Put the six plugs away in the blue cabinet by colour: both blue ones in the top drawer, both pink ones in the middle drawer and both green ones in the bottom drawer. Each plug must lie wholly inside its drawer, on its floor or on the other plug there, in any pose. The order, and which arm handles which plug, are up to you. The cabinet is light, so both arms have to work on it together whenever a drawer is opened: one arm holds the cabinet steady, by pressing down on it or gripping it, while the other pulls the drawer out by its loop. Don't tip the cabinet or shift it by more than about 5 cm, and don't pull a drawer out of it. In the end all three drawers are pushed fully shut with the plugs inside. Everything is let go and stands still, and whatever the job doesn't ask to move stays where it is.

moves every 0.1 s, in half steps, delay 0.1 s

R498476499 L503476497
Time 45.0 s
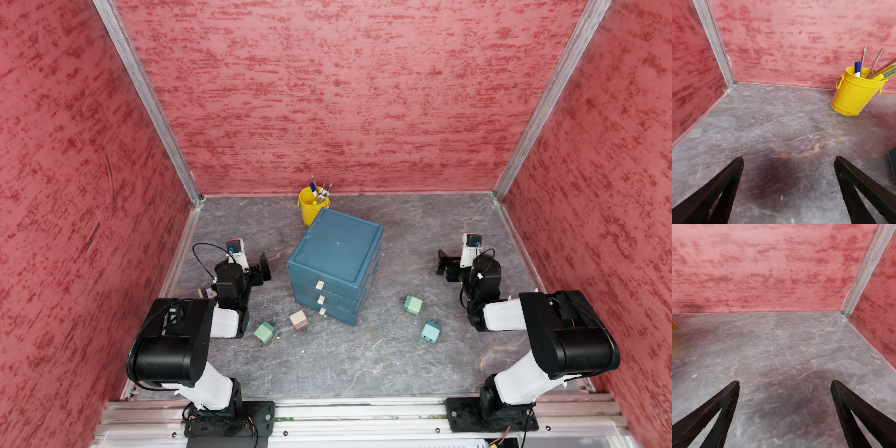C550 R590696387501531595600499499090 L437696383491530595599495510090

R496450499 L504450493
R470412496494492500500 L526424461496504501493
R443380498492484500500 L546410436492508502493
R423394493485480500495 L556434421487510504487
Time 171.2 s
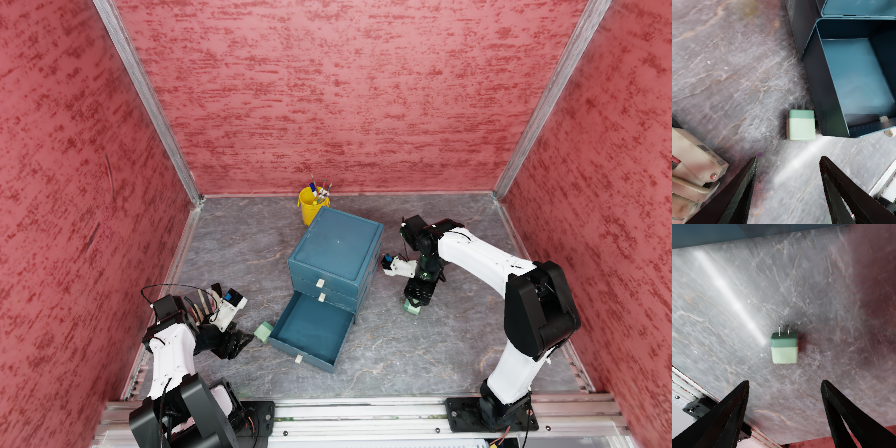C550 R558703354500600497546503589071 L441707330545578543581484444061

R494514502504496499500 L520498496502502487500
R494512500 L513498496502500491500
R494506502 L508498498502500493500
R494500502 L504498499
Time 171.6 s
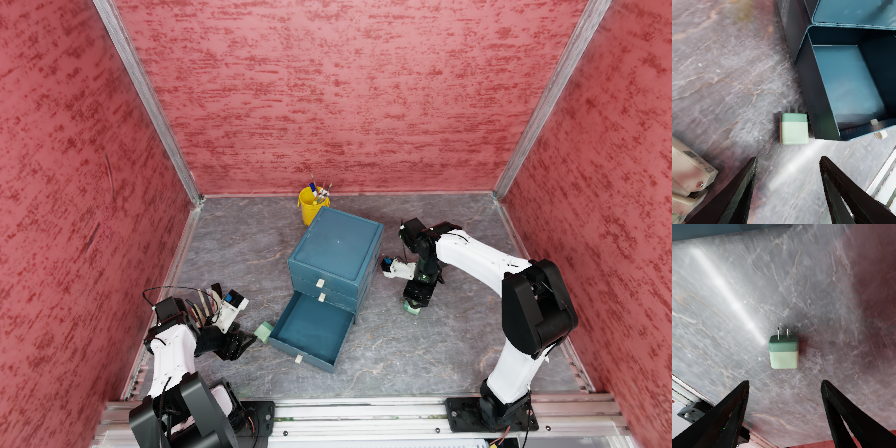C550 R558705354501600497545503589071 L444707330550575543580480443061

R494496502
R494496500
R496496499
R496496499
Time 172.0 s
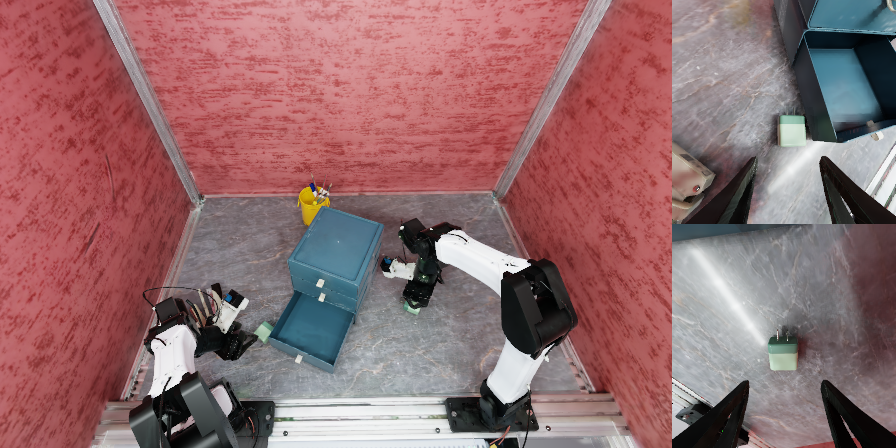C550 R557706355500600497545502589071 L444707330551574544579479443061

R496496499
R498496499
R500496500
R500496500
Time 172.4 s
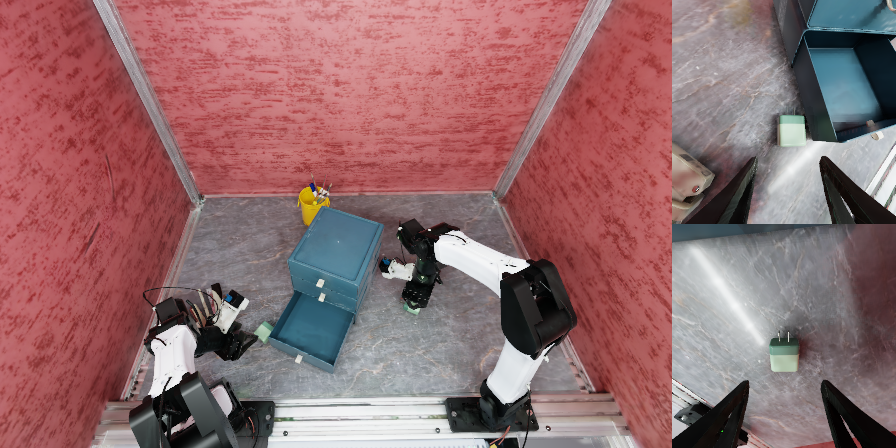C550 R557706355501600498544502590071 L444707330551574543579479442061

R500494500
R500496500
R500496500
R500494500
R501494502
R501494502
R499494502
R500496500
R500498500
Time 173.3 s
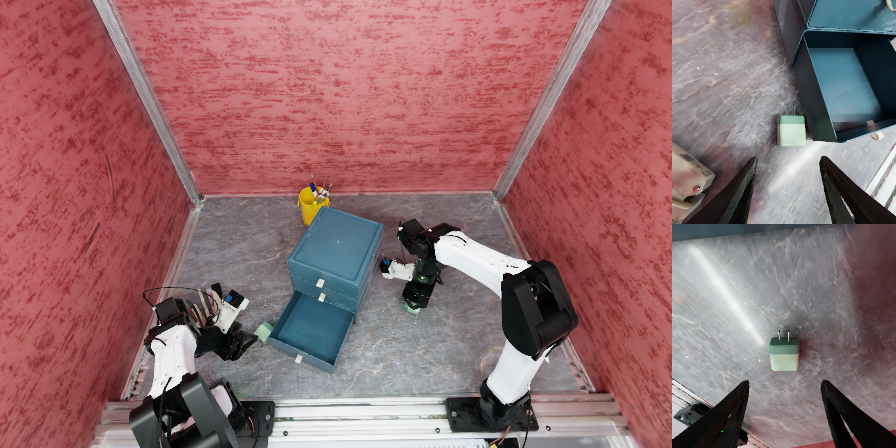C550 R557706354501600498544501590071 L444707330551574544579479442061

hold
hold
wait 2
R499518498499498498500 L507514504499498502500
R498534499 L517526508499494502500
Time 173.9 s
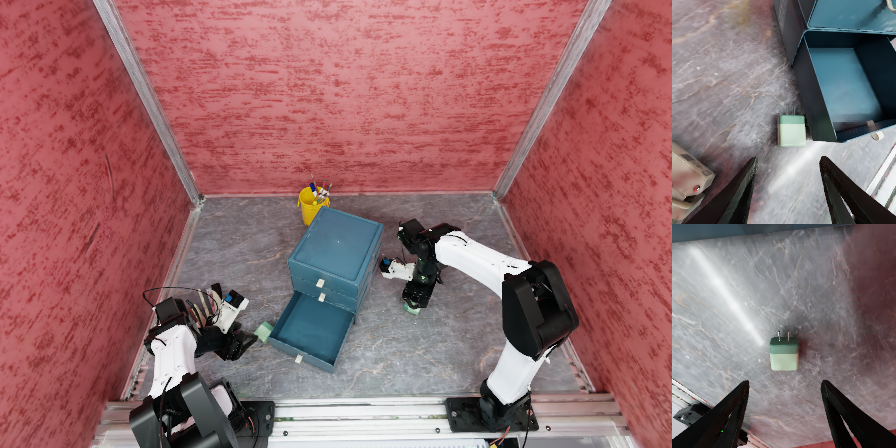C550 R557705355501600499544501590071 L444707330551574544579479443061

R499550496 L523536516498494501500
R498556499 L520534525500492500500
R497556503 L510528535502492501500
R495552506 L506524534503490503500
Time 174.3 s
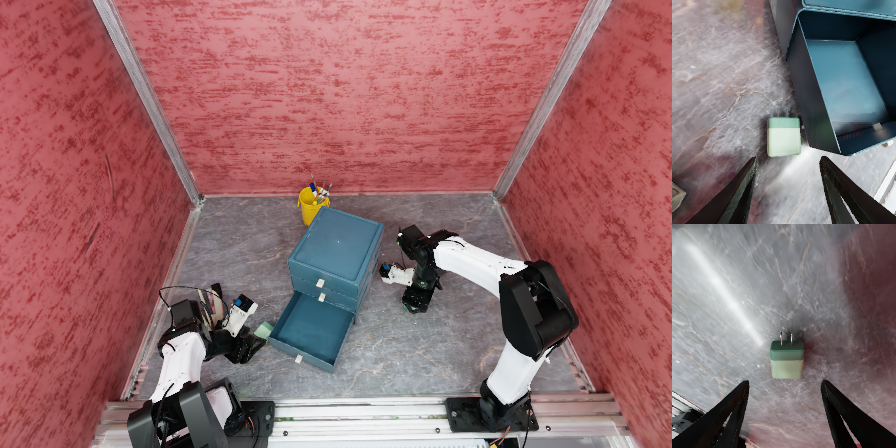C550 R557710353501600499543501590071 L449713329552575542579478443061

R495544506 L501516531503492503500
R497540503 L500512527503492503500
R498538501 L499510525502494501500
R499538498 L504512522
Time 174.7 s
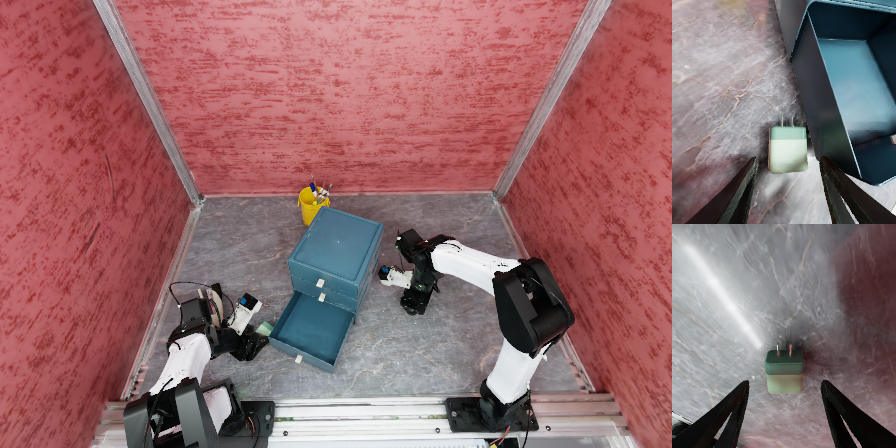C550 R557714354500600500543500590071 L451716332550575543580479444061

R499540496 L504512522
R499540496 L506512521
R499536496 L504510520
R501530496 L501506516
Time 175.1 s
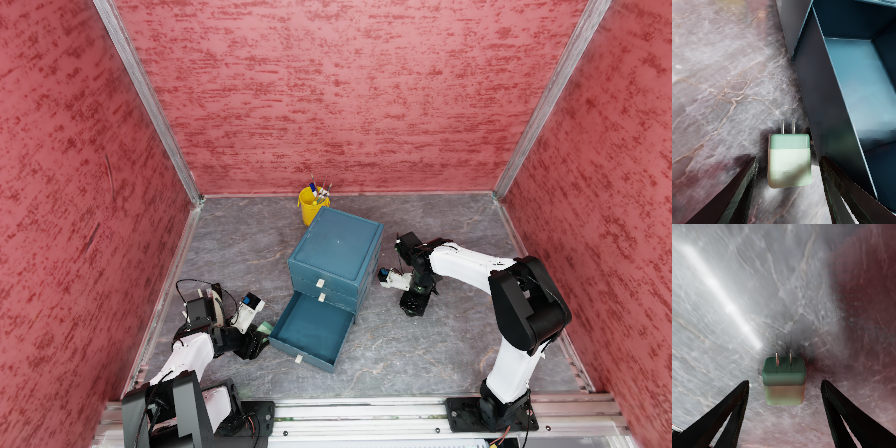C550 R557717354500600500543499590071 L452718333550575543580478444061

R501524496 L498502513
R501522496 L497500511
R502522493 L498500509
R502522493495500497500 L498500509
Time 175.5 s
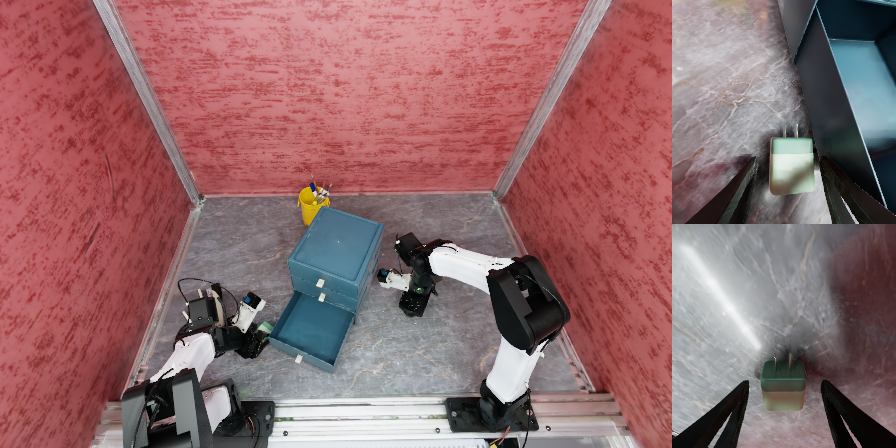C550 R556718355500600501543499590071 L452718334550575544581479445061

R502518493 L500500506
R501510496 L499500504
L499500504
hold
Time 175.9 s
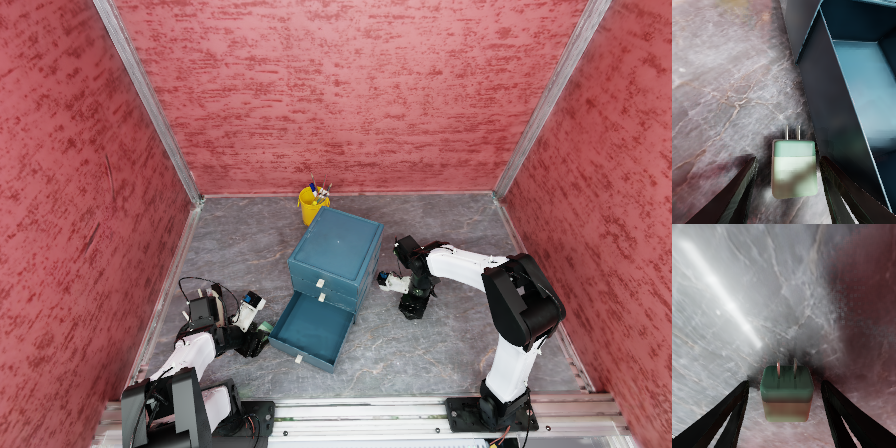C550 R557721354501600499543501590071 L452718335549575545581479445061

hold
hold
hold
R500500500500500500460 L499500498500500500460
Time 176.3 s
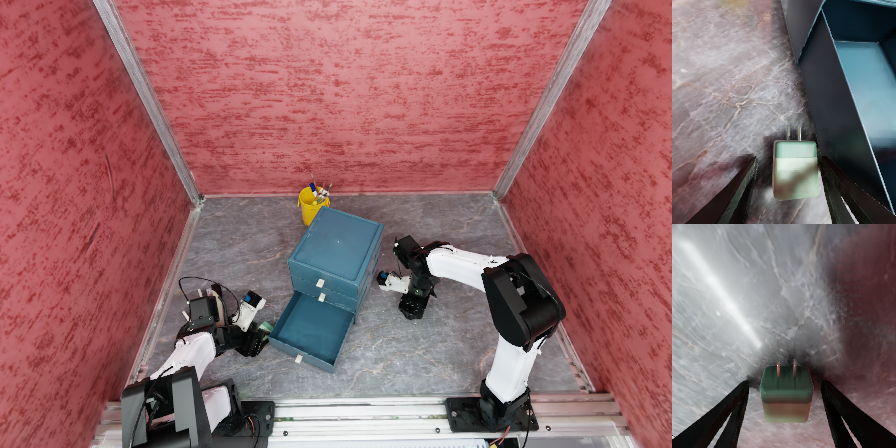C550 R557721354501600499543500590071 L452718335549575545581479445061

R500500500500500500460 L500498500500500500460
R500500500500500500460 L500500500500500500460
R500500500500500500460 L500500500500500500460
R500500500500500500460 L500500500500500500460
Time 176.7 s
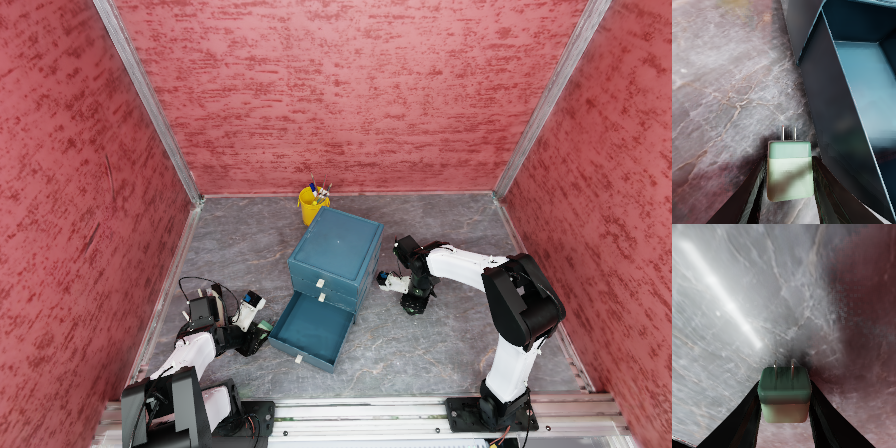C550 R557721354501600499543500590040 L452718335549575545581479445043

R500500500500500500460 L500500500500500500460
R499476496
R500452492501498502490
R493432475509496508490
R484414459517494514490
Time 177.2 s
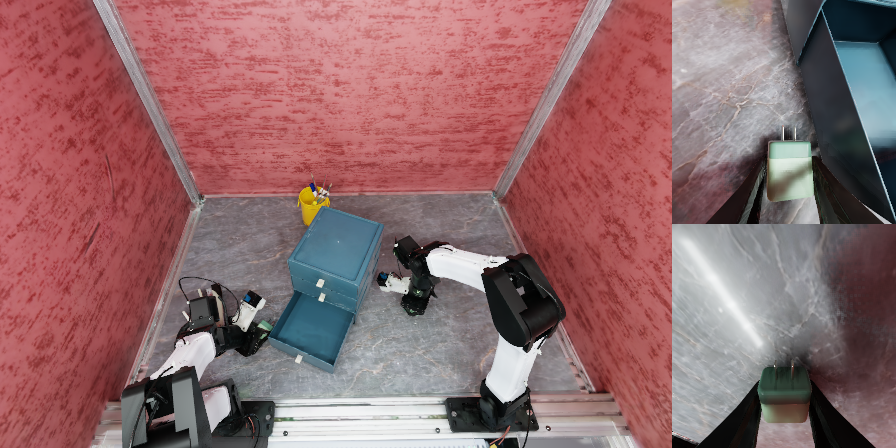C550 R557720353502600498542501591040 L452718335549575545581479445043

R478406446523492520490
R485432455515496514490
R477452450512496513490
R465464444512496513490
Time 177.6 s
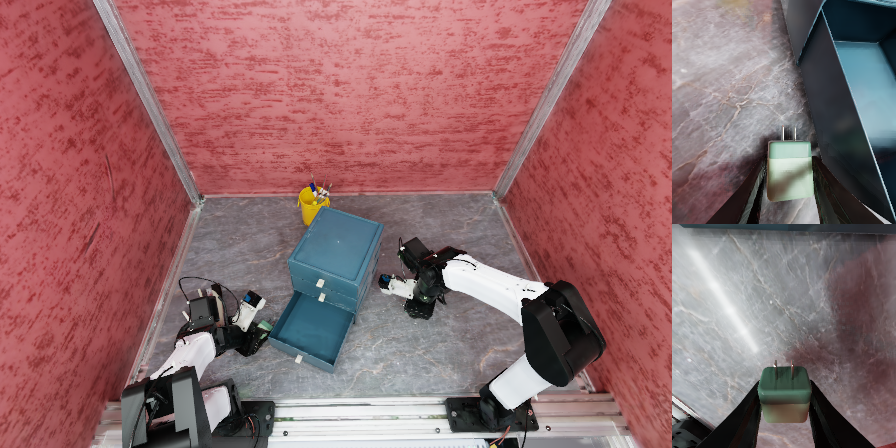C550 R554708346495600508538494592041 L452718335549575545581479445043

R455460432515494516490
R462456455517498516490
R457456467517502516490
R450464465516502512490
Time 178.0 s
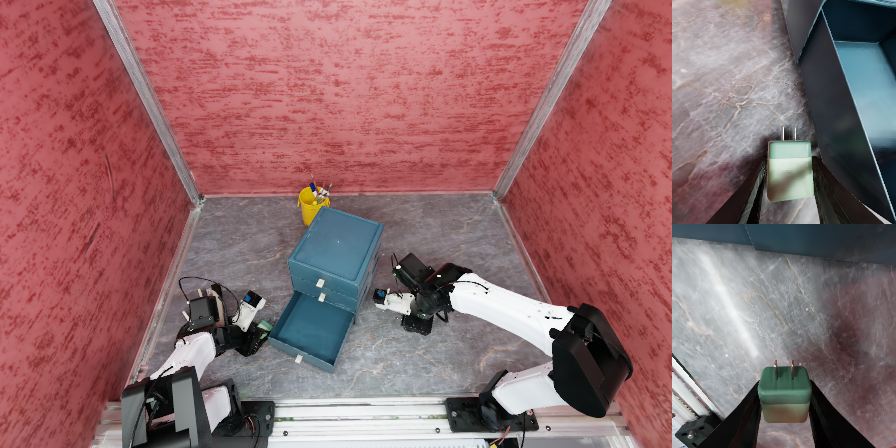C550 R548704335489599512532492594041 L452718335549575545581479445043

R438464452518500511490
R452466466516502512490
R449466482514508511490
R439466491510510507490
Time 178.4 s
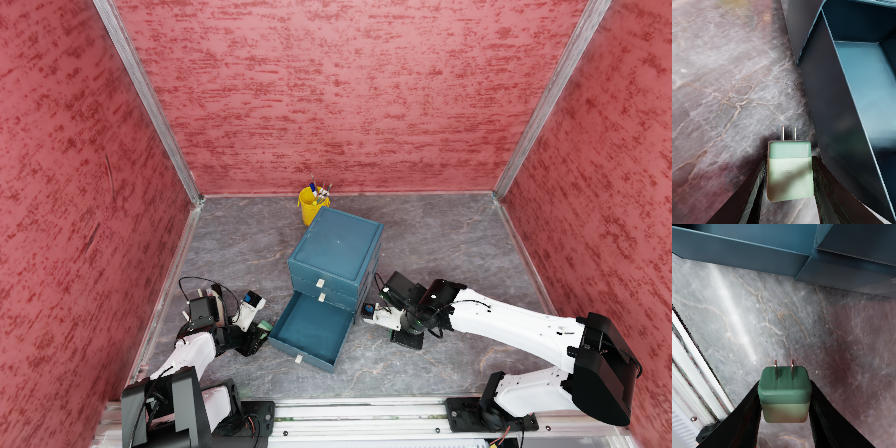C550 R540701327486598516527488595041 L452718335549575545581479445043

R419464488510510505490
R429464494509508508490
R432466501504512505490
R429468506500514500490
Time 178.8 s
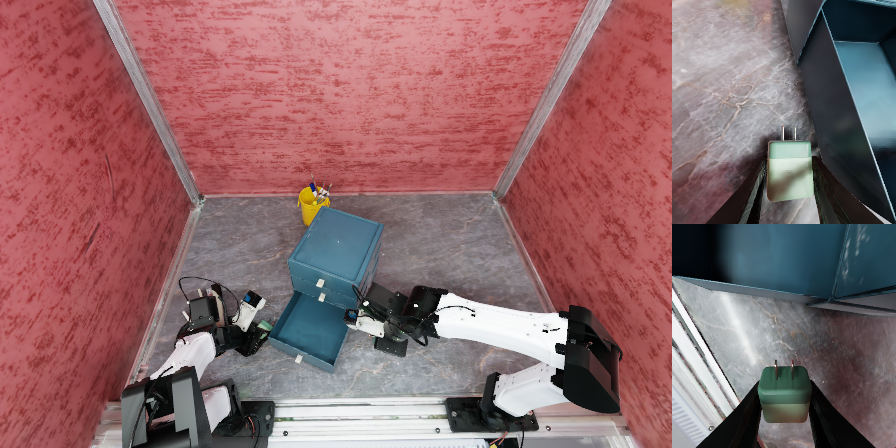C550 R530699323486597519527486595041 L452718335549575545581479445043

R411466509499512498490
R430472502499508498490
R438476503497510497490
R437476506494512493490
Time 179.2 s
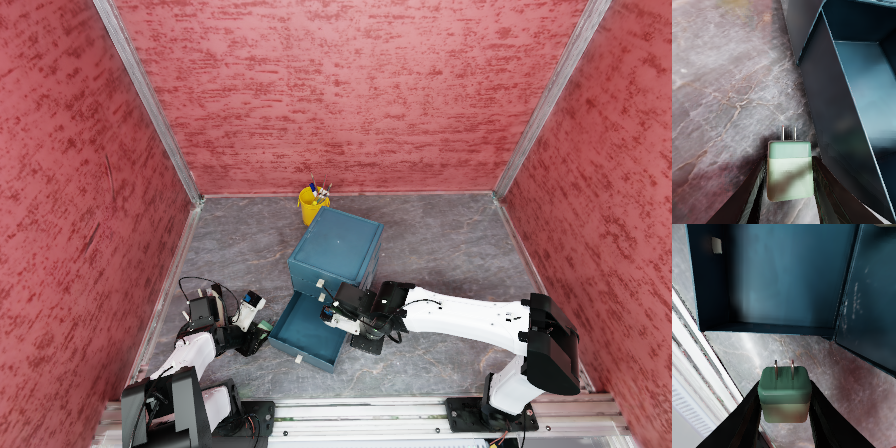C550 R517697323489598517530487595041 L452718335549575545581479445043

R417476510491512490490
R437482506494510493490
R446498501488510489490
R449510498483510486490
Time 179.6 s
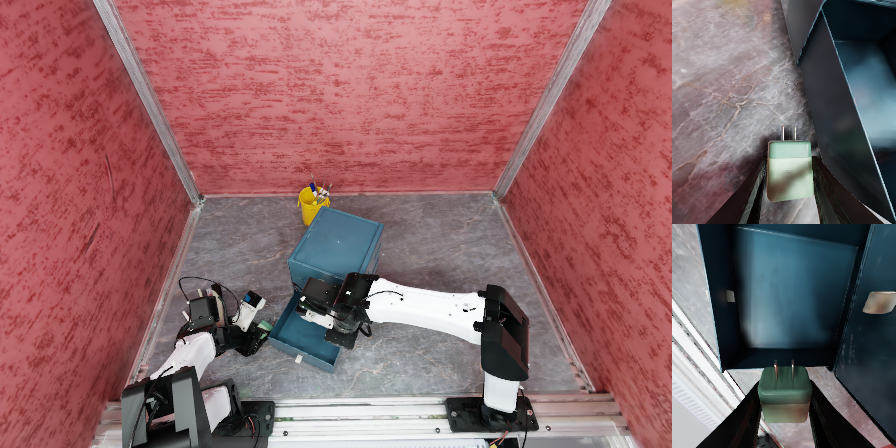C550 R505696325494599514533488594041 L452718335549575545581479445043

R431520499478510483490
R455548497479508485490
R488558489480506487490
R513556488482504489490
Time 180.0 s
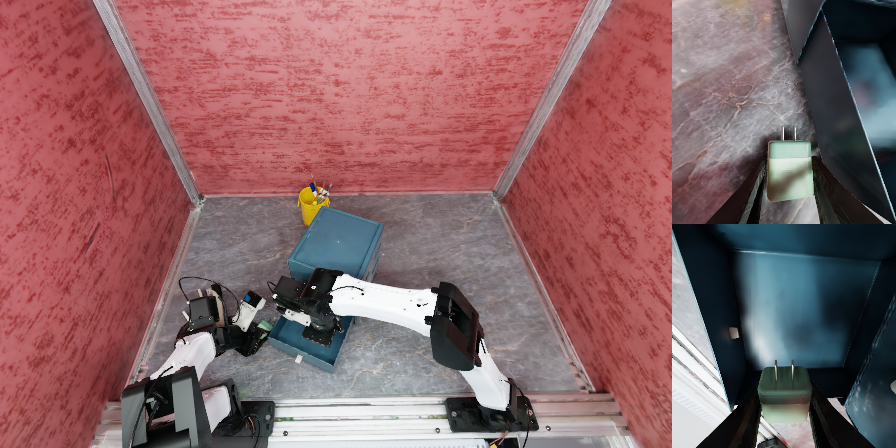C550 R494703327502600507535492593041 L452718335549575545581479445043

R510546493485504492490
R504536499488502495490
R502534501491502498490
R501528504494502500490
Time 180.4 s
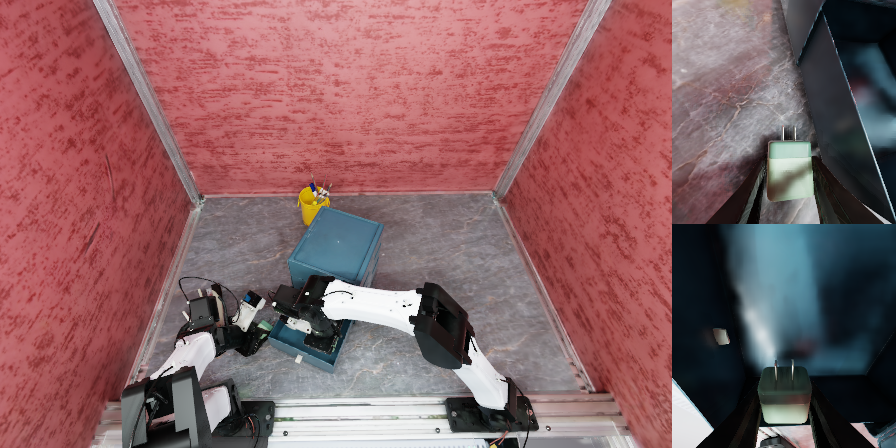C550 R496711324508600501535496593041 L452718335549575545581479445043

R500524506
R498522509
R500522508
R500522508
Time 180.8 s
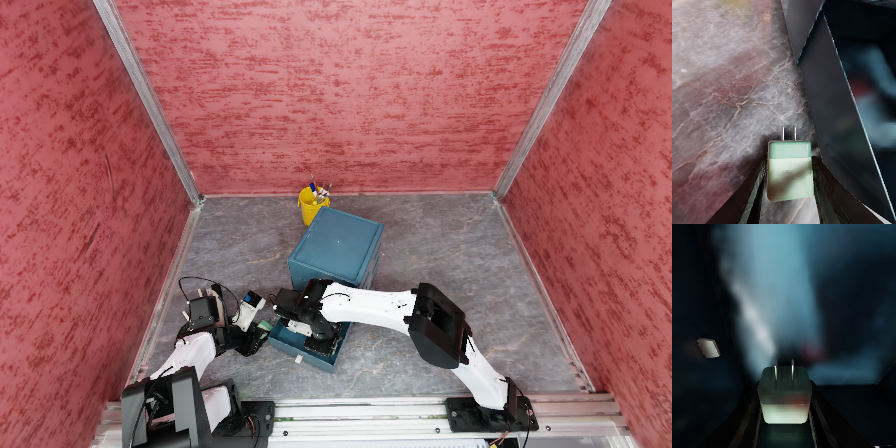C550 R496714324509600500535497593040 L452718335549575545581479445043

R500520508
R500520508
R500514508
R498508509
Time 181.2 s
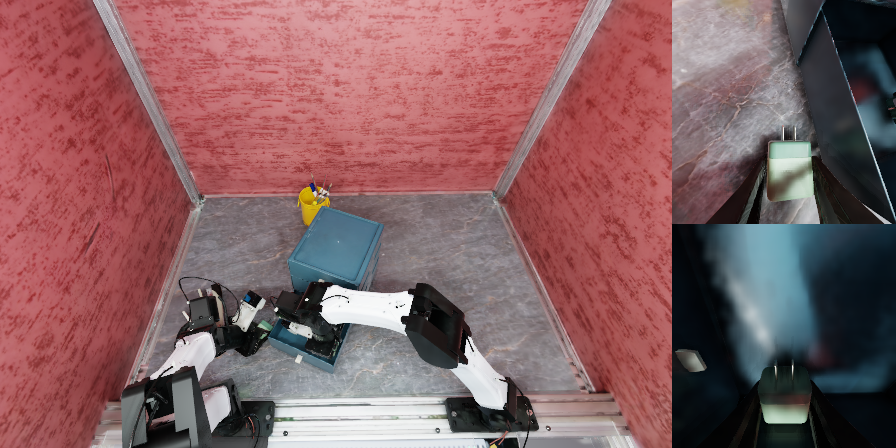C550 R496717324509600500535497593040 L452718335549575545581479445043

R498504509
R500502508
R500502508
R502502508
R502502506
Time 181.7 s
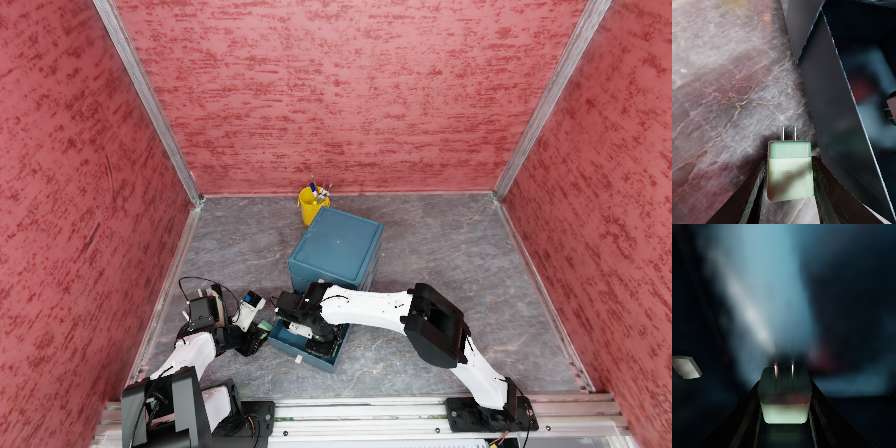C550 R496718324508600499536498593040 L452718335549575545581479445043

hold
hold
hold
hold
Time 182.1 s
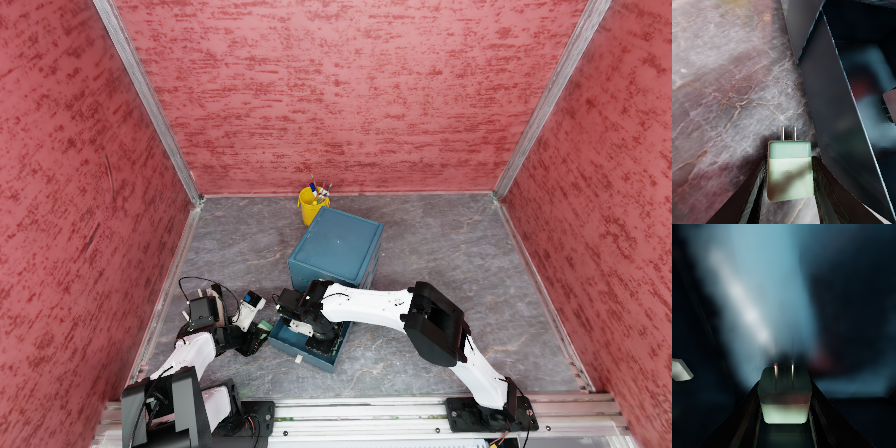C550 R496718325508600499537499593040 L452718335549575545581479445043

hold
R500500500500500500514
R500500500500500500514
R500500500500500500513
hold
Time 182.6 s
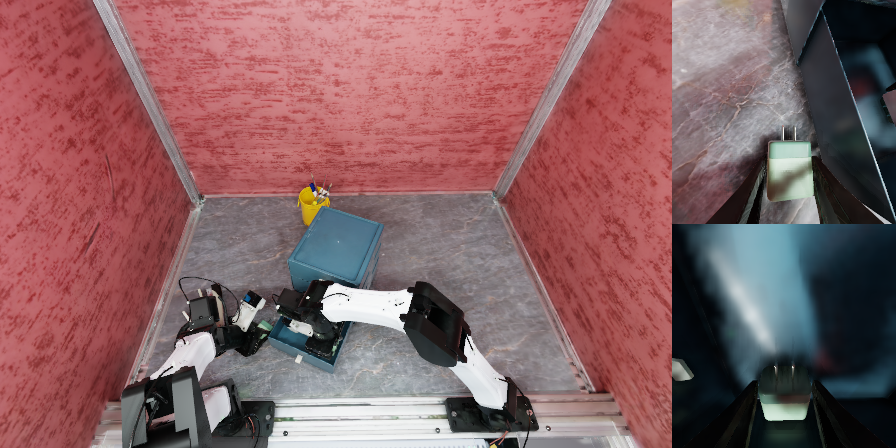C550 R496718325508600498536499593052 L452718335549575545581479445043

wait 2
R500484500 L494476495
R500468500 L489454491500496500490
R503442497501504502500 L484418496498482501490
R505416496502506506500 L483394507496468501490
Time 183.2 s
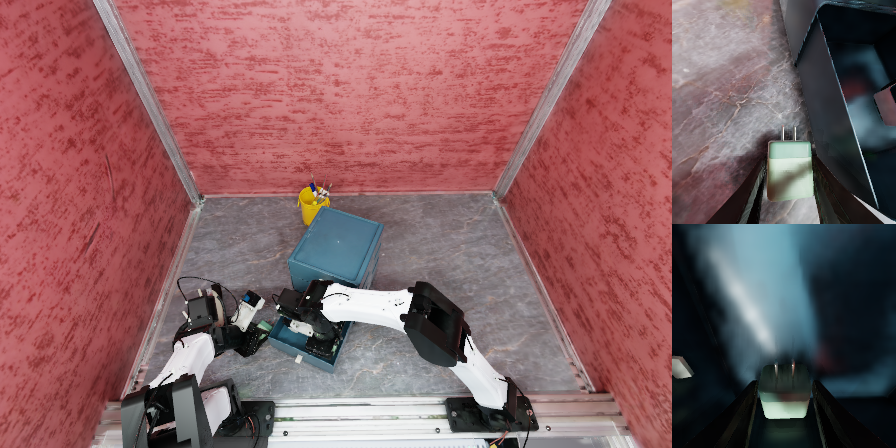C550 R497717325508600498536499593053 L451715335548575545582480446043

R511396495505510511500 L497408503489460499490
R517376493508514514500 L509436495482454497490
R515372495511516517500 L514466490477456494490
R519374494511518517500 L508476493480454495490
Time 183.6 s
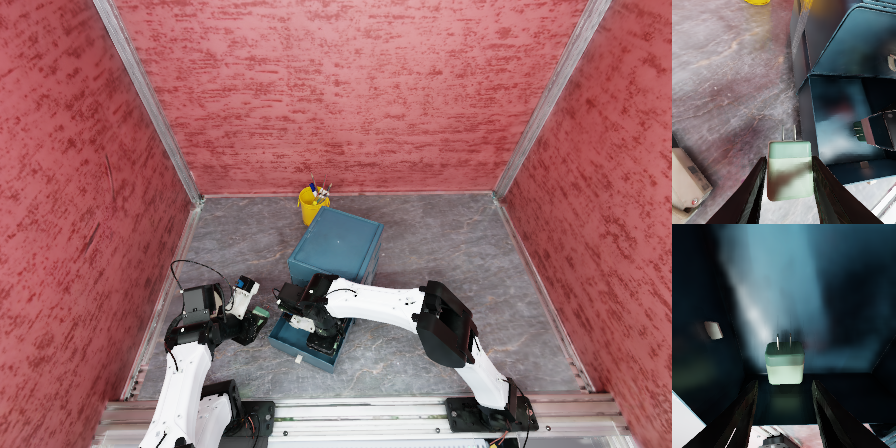C550 R498708324506600499539499592053 L452700337540575553589482458043

R526382495513520517500 L506472505487452498490
R529384493513522515500 L507466510491452498490
R526402495512518513500 L500470513496458499490
R534404501512520513500 L498468515498456501490
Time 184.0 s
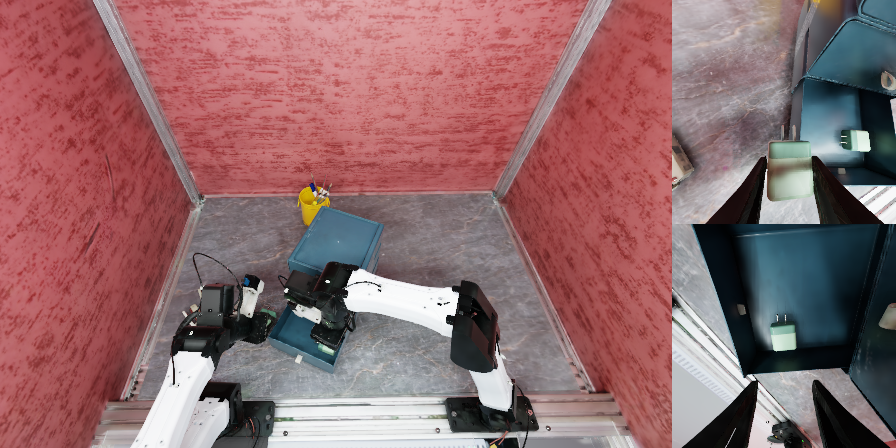C550 R501694323499600502546499589053 L457698335534578552594478473043

R538402508515522514500 L503468516500456500490
R545392510518524518500 L512466513500456500490
R541404511515520516500 L503468516502460499490
R550408521518522518500 L499470519502456499490
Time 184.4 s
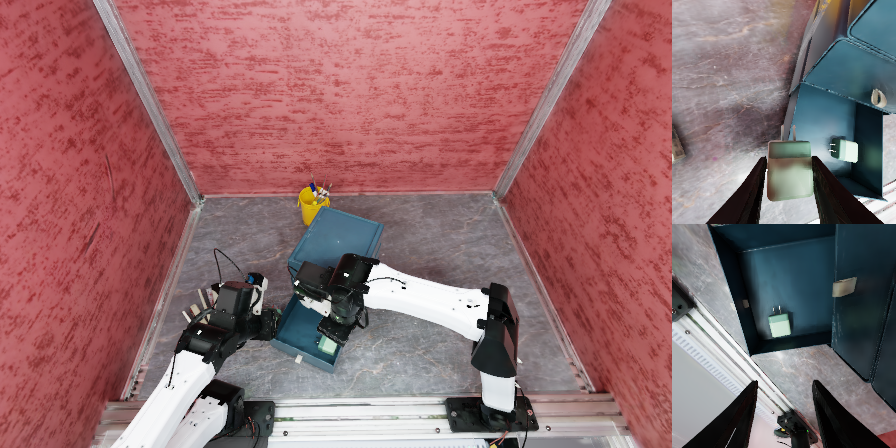C550 R505683322494600506552498585053 L461695335527580554596477486043

R557416529518522518500 L503472518500454500490
R563416536518524518500 L511470517502452501490
R552428528517520516500 L505472517504460501490
R543432541518520518500 L501476516506456500490
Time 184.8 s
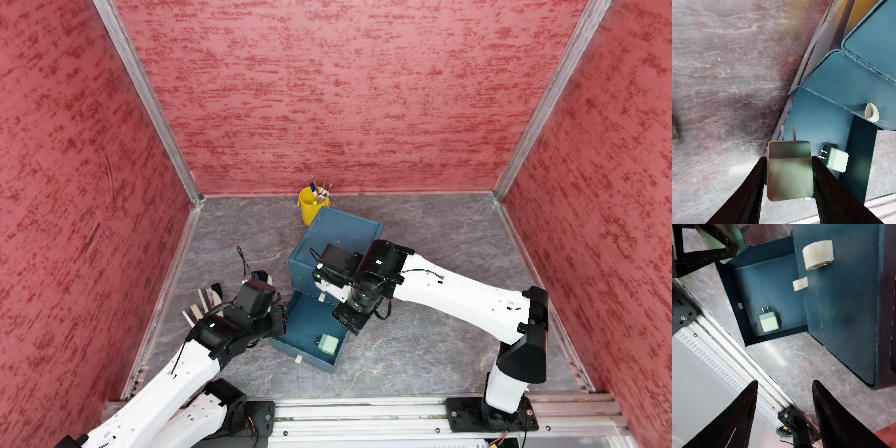C550 R511672326486598513559498580053 L466694335519582554597477501043

R537440554518518518500 L501478516504454499490
R536438573520520519500 L513476515506454498490
R526442561520516519500 L507474517506460498490
R509438566523510522500 L505480515506458498490
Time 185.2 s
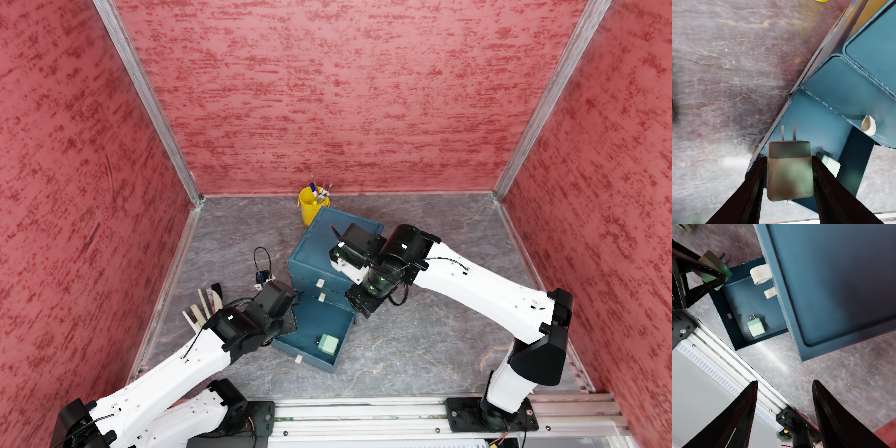C550 R517667334483597518567498574053 L469694335510584554596478516043

R497434576526506524500 L504484513506456498490
R494430593527508528500 L514488511506456500490
R492436579524506524500 L507488510506464500490
R483450578523504522500 L503490512506462500490
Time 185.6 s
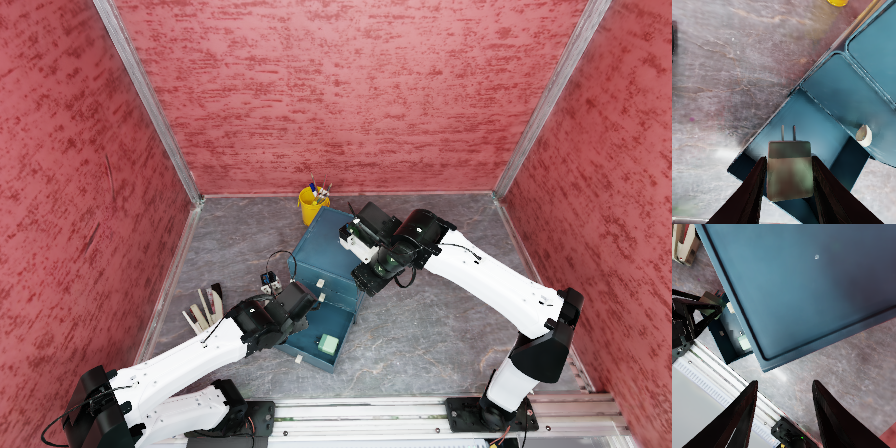C550 R520662345477594527572498570053 L473695335502585553592478531043

R478458581521502521500 L504492513506460500490
R476458595523504522500 L514496513506458500490
R478458581521504521500 L507496510506464500490
R478460580521502523500 L503504512506462500490
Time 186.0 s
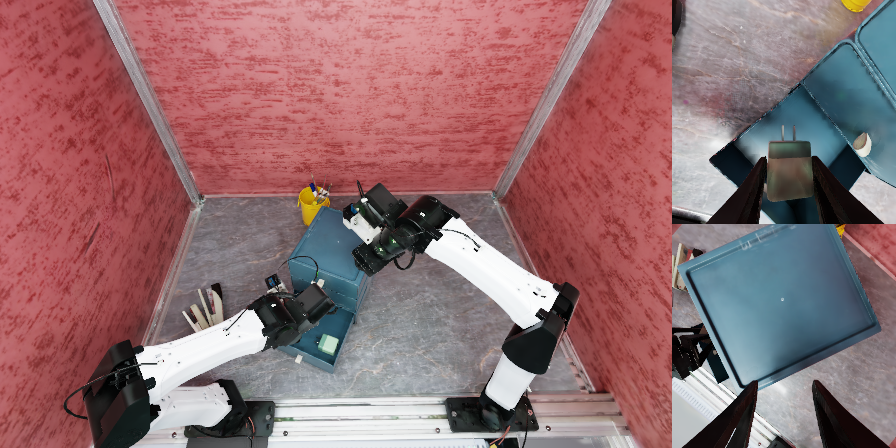C550 R519660357473590533574498567053 L477697335495586551587478545043

R475462585524502524500 L504510513506458500490
R475464586524502524500 L506516515504458501490
R474478583523504522500 L505534517504456499490
R471490573521502521500 L502550522505454496490
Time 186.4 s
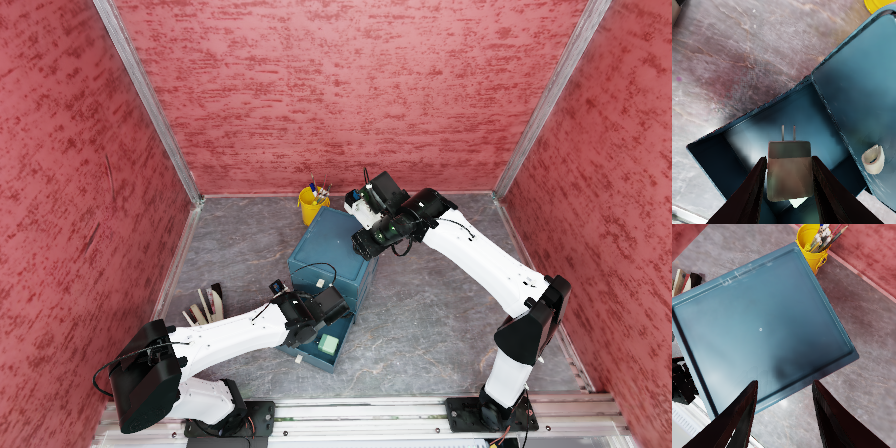C550 R518660368469587538576499565053 L480701336487587548577479560043

R475494557520500517500 L501546525508460498490
R481508541515500514500 L498550528508470498490
R484512530512500511500 L492548529510478499490
R484504523512500511500 L486542525509486502490
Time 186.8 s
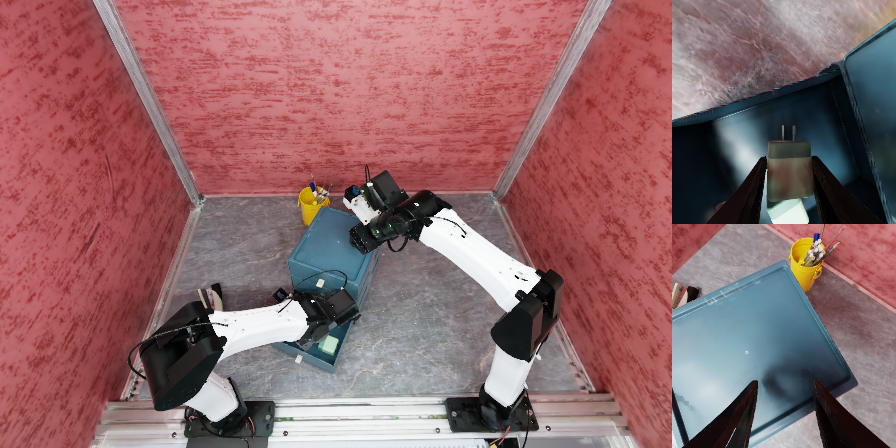C550 R516664374465584542577500564053 L482710337482588544566478571043

R485494521514500511500 L483526520507490504490
R491502513509500508500 L484506517507494504490
R499510504506500505500 L486498515507494504490
R502516499 L483498511506496507490
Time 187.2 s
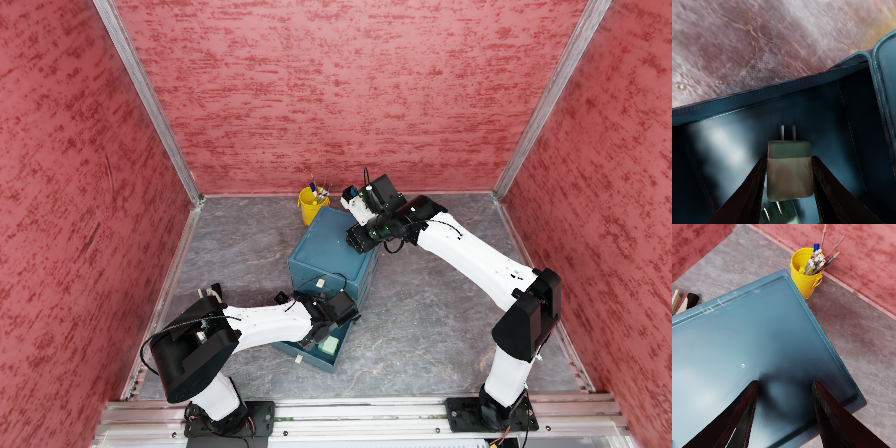C550 R514665377462580546576499565053 L483715339482588545564475573043

R507524496498502499500 L479498508504496507490
R508532493494502495500 L477498507505496509490
R510532491493502496500 L479498506503496510490
R513538488490502493500 L486498502502498508490
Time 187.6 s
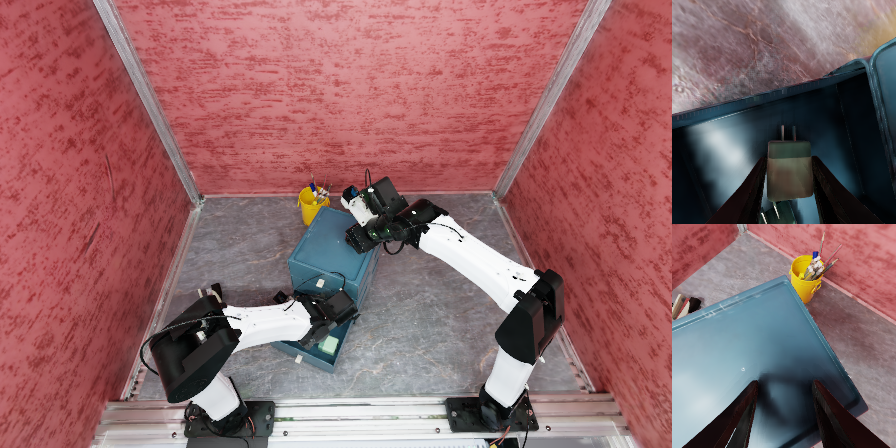C550 R514665377460578548576499565053 L482715340481587546563475574043

R514544485489502491500 L490498501
R516550485487502491500 L493500498
R518554482486502489500 L495502497
R518558482484502488500
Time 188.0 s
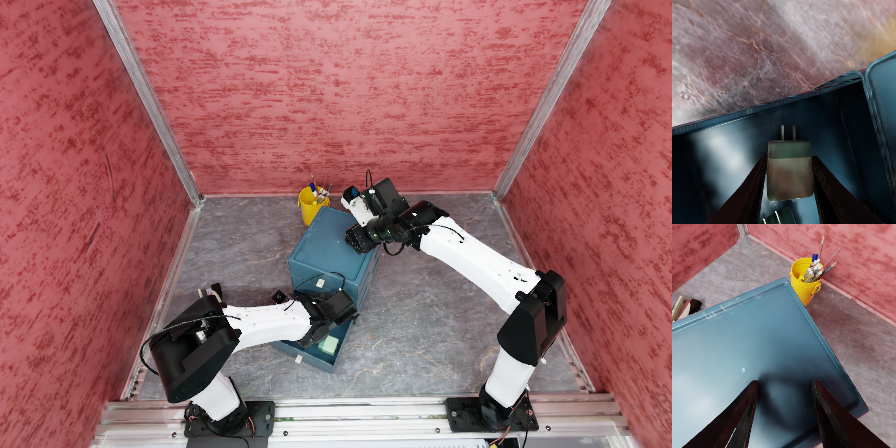C550 R514665377459577549576499565053 L480714340479586547563475574043

R518558482483502486500
R518558482481502487500
R518558482481502487500
R518558482481502487500
R518558482481502487500
R518558482481502487500
R518558482481502487500
R518558482481502487500
R520558482481502487500 L502500499499500498514
R518558482481502487500 L502500499499500498513
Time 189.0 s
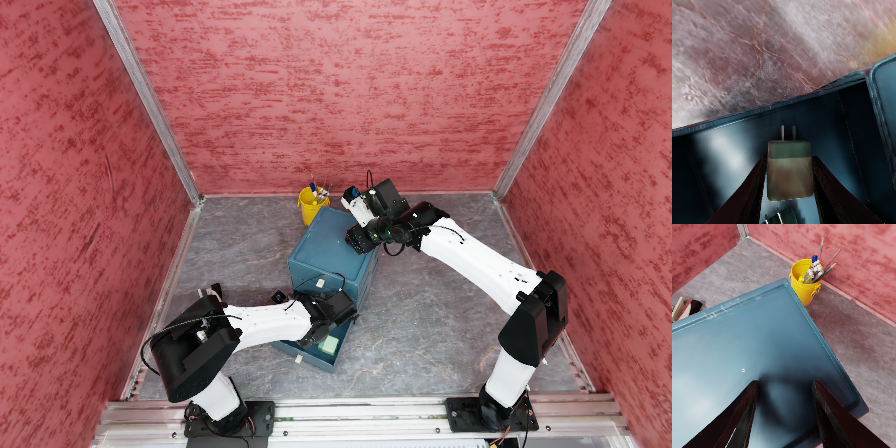C550 R514665377459577549576499565053 L480715340478586546563476574043

R517558480481502487500 L502500499499500498512
R518558482481502487500
R518558482481502487500
R517558480481502487500
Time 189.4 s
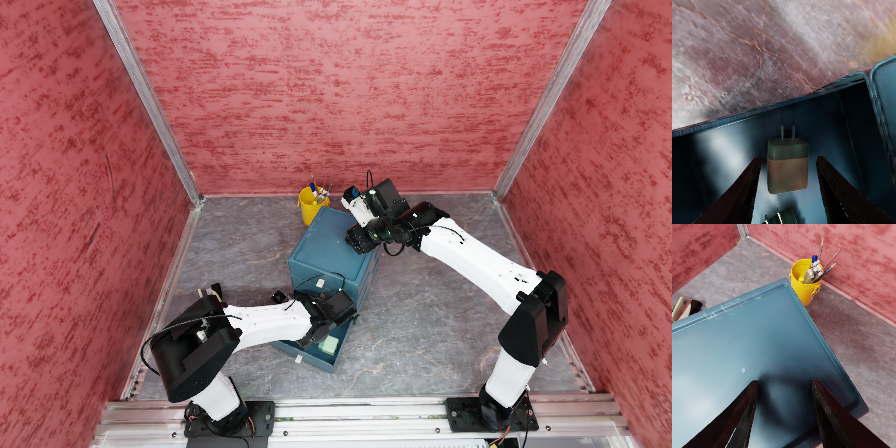C550 R514665377459577549576499565053 L480715340478586546563476574054

R517558480481502487500 L504474493
R518558482481502487500 L506452486500502500500
R520558482481502487500 L509422472496518501500
R518558482481502487500 L512400461494534502500
R518558482481502487500 L506406448492548507500
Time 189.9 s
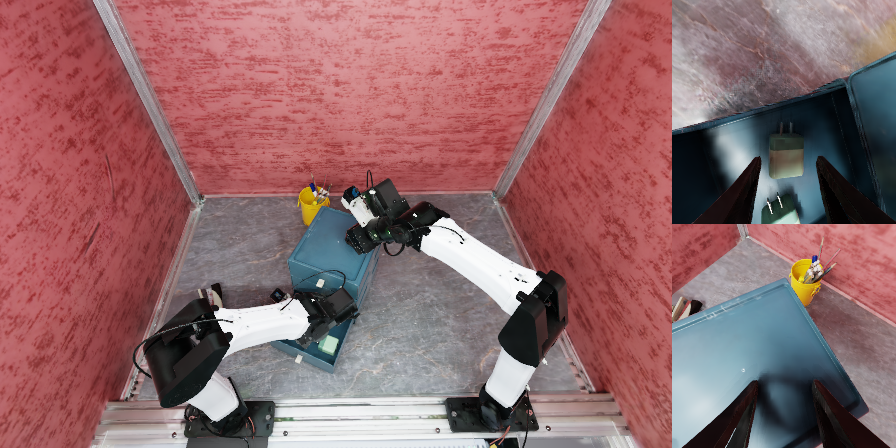C550 R514665377459577549576499565053 L480708339479586547564476573054

R518558482481502487500 L497424440487556512500
R518558482481502487500 L492450436487560519500
R518558482481502487500 L492462436487560519500
R518558482481502487500 L492472436490562515494
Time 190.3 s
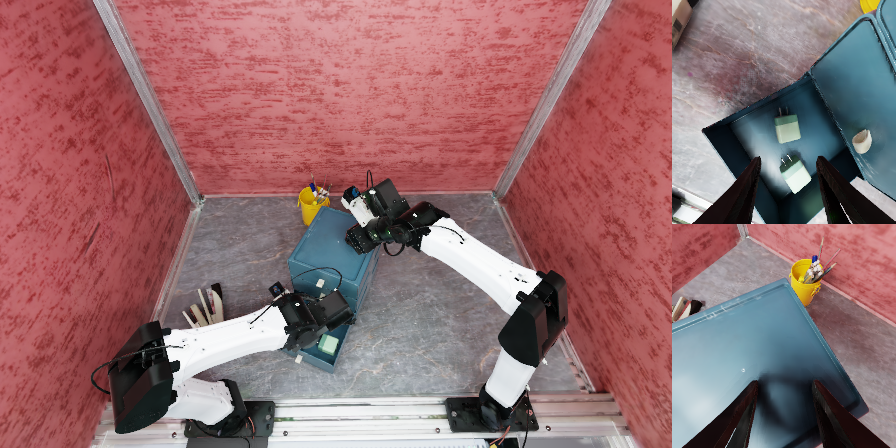C550 R514665377459577549576499565053 L481696331489587549580479556054

R517558480481502487500 L490480436492562515494
R520558482481502487500 L488494437492562517494
R518558482481502487500 L488504439492562517500
R517558480481502487500 L489514441492562517500
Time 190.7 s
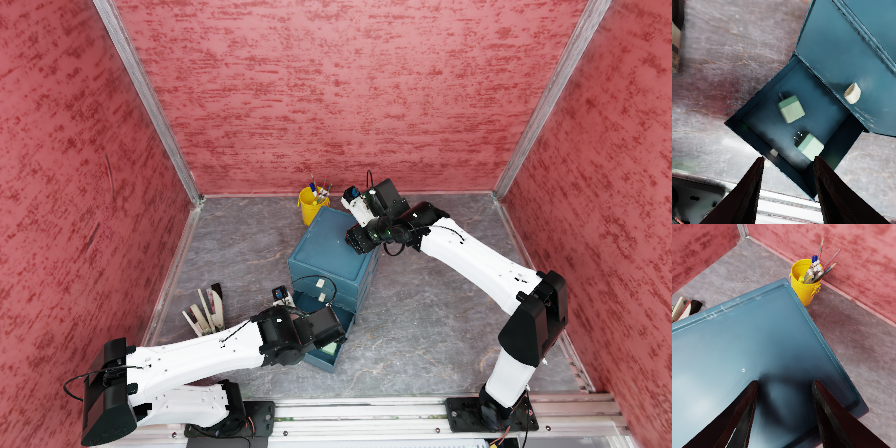C550 R514665377459577549576499565053 L480692323498587549594485531048

R518558482481502487500 L489518443494562516500
R518558482481502487500 L492522446496562516495
R518558482481502487500 L494526450498560515495
R518558482481502487500 L493534454500560513495
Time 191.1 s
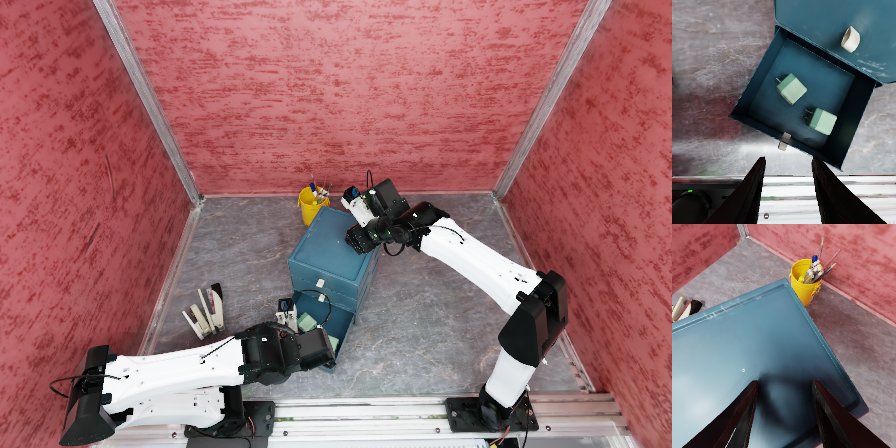C550 R514665377459577549576499565053 L478695314506588547600492503044

R518558482481502487500 L494540460501560512500
R518558482481502487500 L502558479502556508500
R518558482481502487500 L513572496503552503500
R518558482481502487500 L520560505504540499500
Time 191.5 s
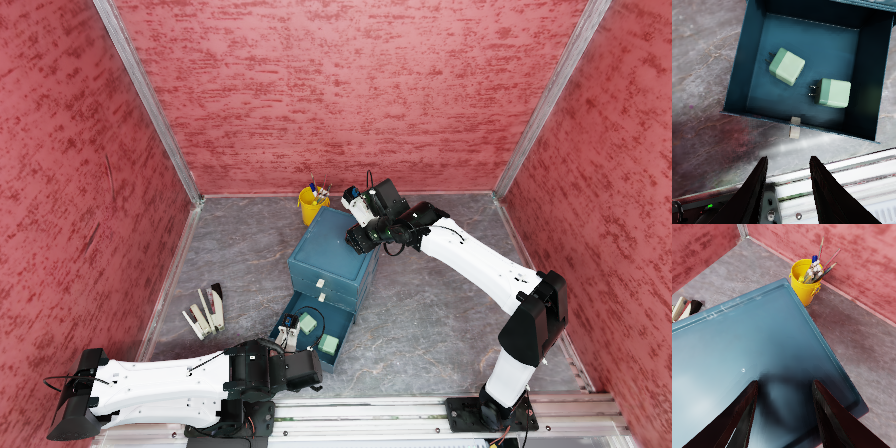C550 R514665377459577549576499565053 L474703309510589545597501477041

R518558482481502487500 L541530532508528491500
R518558482481502487500 L561504559513520486500
R518558482481502487500 L563496573514514483500
R520558482481502487500 L565498579526516482500
